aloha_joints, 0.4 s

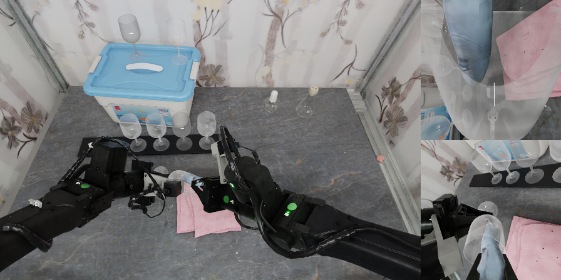R joints 52 81 47 3 -2 42, 257 31 166, 50 69 -52, 38 -72 -58, 21. L joints -21 78 37 -4 24 75, 303 121 105, 46 -61 -65, -79 5 -61, 7. Camera -6 -2 712, 58 2 -81, 2 -100 -1
[-0.370, 1.358, 0.643, -0.075, 0.427, 1.317, 0.07, 0.906, 1.421, 0.815, 0.058, -0.031, 0.733, 0.22]

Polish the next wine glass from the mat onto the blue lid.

[-0.369, 1.361, 0.646, -0.068, 0.425, 1.318, 0.00, 0.867, 1.420, 0.808, 0.045, 0.033, -0.354, 0.00]
